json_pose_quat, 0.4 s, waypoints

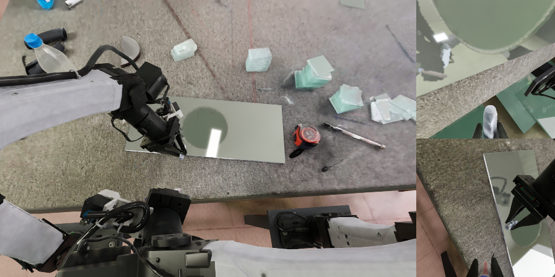R 94 73 164, 57 20 -80, 80 -37 47, 10. L 213 42 66, -38 -55 -75, 4 -81 58, 12. Camera 57 -6 571, 35 -5 -93, -6 -100 3
{"right": {"position": [0.094, 0.073, 0.164], "rotation": [0.088, 0.769, 0.554, 0.306], "gripper": 0.010}, "left": {"position": [0.213, 0.042, 0.066], "rotation": [0.302, 0.933, -0.042, -0.190], "gripper": 0.012}}

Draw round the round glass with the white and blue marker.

{"right": {"position": [0.059, 0.106, 0.169], "rotation": [0.168, 0.660, 0.661, 0.314], "gripper": 0.000}, "left": {"position": [0.173, 0.044, 0.086], "rotation": [0.259, 0.911, -0.181, -0.265], "gripper": 0.000}}
